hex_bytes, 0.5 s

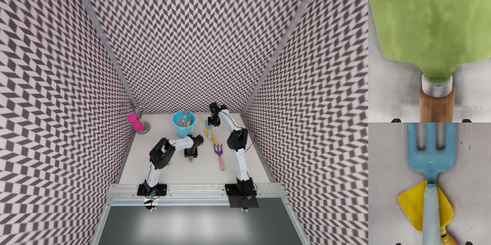R 237 778 603, -4 99 16, 99 6 -10, 50. L 35 869 350, -3 100 -3, 100 3 0, 50. Camera 888, -1 77 64, 100 2 0

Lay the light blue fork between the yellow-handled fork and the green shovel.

790811AD279C6D280075B7DD68A5EF7DD81380B75E
